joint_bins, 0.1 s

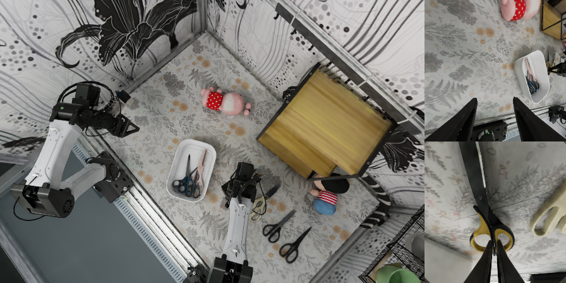R joints 33 121 88 -62 -3 42, 310 -96 37, -9 0 -100, -16 -99 1, 10. L joints 40 63 51 -69 33 23, 198 354 163, 45 -32 -83, 14 -90 42, 58. Camera 272 -18 997, 13 14 -98, 74 -68 0

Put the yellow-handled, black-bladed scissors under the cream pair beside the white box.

128 129 125 133 128 128 0 128 128 128 128 128 128 169
